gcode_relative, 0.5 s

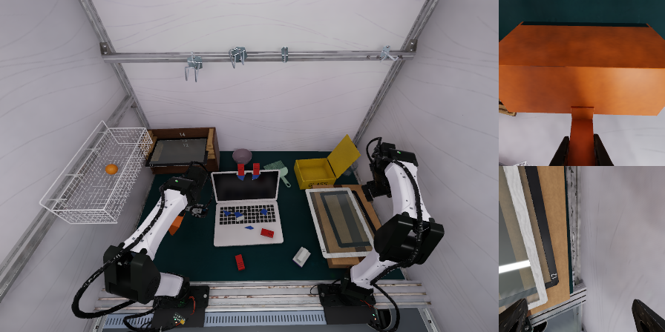R 284 -474 223, -2 -46 -89, -1 -89 46, 92. L 283 355 202, 31 64 -71, -95 26 -18, 22. Camera -134 52 890, 66 0 -75, -1 -100 0

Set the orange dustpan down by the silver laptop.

T1 G91 G1 X0.0 Y0.0 Z0.0 A0.0 B0.0 C0.0 S91.7
T2 G91 G1 X3.8 Y0.2 Z-14.9 A2.5 B4.0 C-1.3 S0.0
